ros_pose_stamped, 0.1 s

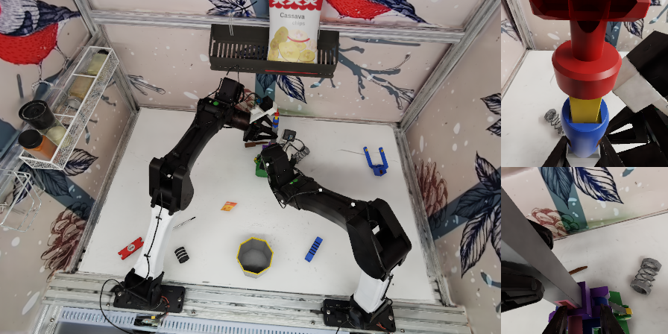R 454 -39 167, 90 5 -43, -7 -96 -26, 27. L 479 -25 229, -4 -92 -39, -100 2 4, 24. Camera -92 14 935, 53 3 -85, 8 -100 1
right_pose: {position: {x: 0.4544, y: -0.0395, z: 0.1666}, orientation: {x: -0.841, y: 0.098, z: -0.524, w: 0.093}}
right_gripper: {position: 0.0267}
left_pose: {position: {x: 0.4789, y: -0.0251, z: 0.2287}, orientation: {x: 0.592, y: -0.588, z: 0.372, w: 0.407}}
left_gripper: {position: 0.0240}

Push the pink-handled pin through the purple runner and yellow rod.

right_pose: {position: {x: 0.4448, y: -0.0316, z: 0.1580}, orientation: {x: -0.852, y: 0.080, z: -0.508, w: 0.094}}
right_gripper: {position: 0.0274}
left_pose: {position: {x: 0.4901, y: -0.0198, z: 0.2291}, orientation: {x: 0.586, y: -0.594, z: 0.392, w: 0.388}}
left_gripper: {position: 0.0423}
